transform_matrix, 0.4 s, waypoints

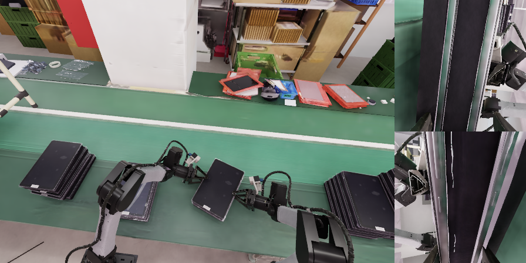R 300 -183 83, 31 91 -29, 4 -32 -95, 42. L 364 -31 83, -9 -95 -28, -9 -27 96, 62. Camera -42 -14 890, 66 4 -75, 10 -99 3
right matrix: 0.950 0.039 0.310 0.300 -0.282 -0.317 0.905 -0.183 0.133 -0.948 -0.290 0.083; gripper: 0.042
left matrix: 0.992 -0.093 -0.090 0.364 -0.113 -0.275 -0.955 -0.031 0.064 0.957 -0.283 0.083; gripper: 0.062

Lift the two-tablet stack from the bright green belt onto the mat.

right matrix: 0.982 -0.034 0.186 0.281 -0.189 -0.182 0.965 -0.172 0.001 -0.983 -0.185 0.090; gripper: 0.036
left matrix: 0.980 -0.163 -0.115 0.356 -0.149 -0.214 -0.965 -0.042 0.132 0.963 -0.234 0.112
